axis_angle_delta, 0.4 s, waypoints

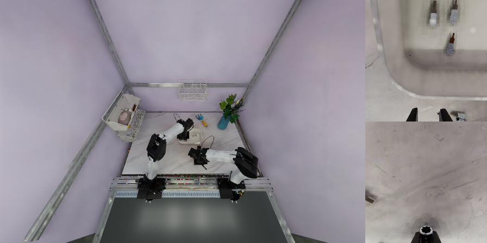R 161 -77 25, 19 -4 -98, 3 -100 4, 10. L 332 63 106, 10 2 -99, -1 -100 -2, 22. Camera -127 70 919, 63 0 -77, 0 -100 0

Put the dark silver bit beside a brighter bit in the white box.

right position: 8.9 -2.6 7.1; rotation: 0.90 0.02 0.44 1.7; gripper: 0.0
left position: -6.0 4.7 -0.3; rotation: -0.06 -0.27 0.96 11.0; gripper: 2.4
